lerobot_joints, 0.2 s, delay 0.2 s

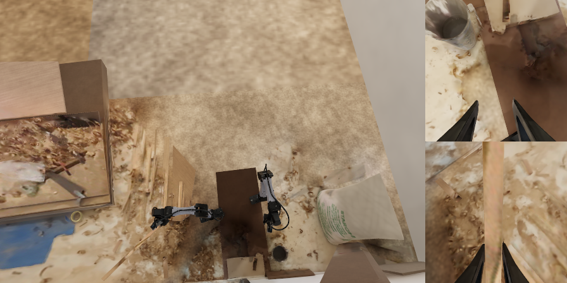R joints -108 97 82 -49 -27 -40, -54 -639 177, 32 -53 -79, -87 -49 -2, 25. L joints -9 57 52 -58 11 19, 227 164 166, 42 -25 -87, -51 -86 1, 52. Camera 186 -283 2440, -31 11 -94, 33 94 0
{"right_j1.pos": -108.4, "right_j2.pos": 97.5, "right_j3.pos": 82.3, "right_j4.pos": -48.5, "right_j5.pos": -27.5, "right_j6.pos": -40.5, "right_grip.pos": 27, "left_j1.pos": -8.8, "left_j2.pos": 57.1, "left_j3.pos": 52.1, "left_j4.pos": -58.2, "left_j5.pos": 11.0, "left_j6.pos": 19.1, "left_grip.pos": 57}

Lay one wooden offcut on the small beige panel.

{"right_j1.pos": -88.1, "right_j2.pos": 103.4, "right_j3.pos": 81.4, "right_j4.pos": -48.4, "right_j5.pos": -4.6, "right_j6.pos": -8.5, "right_grip.pos": 0, "left_j1.pos": -8.8, "left_j2.pos": 57.1, "left_j3.pos": 52.1, "left_j4.pos": -58.2, "left_j5.pos": 10.9, "left_j6.pos": 19.1, "left_grip.pos": 57}
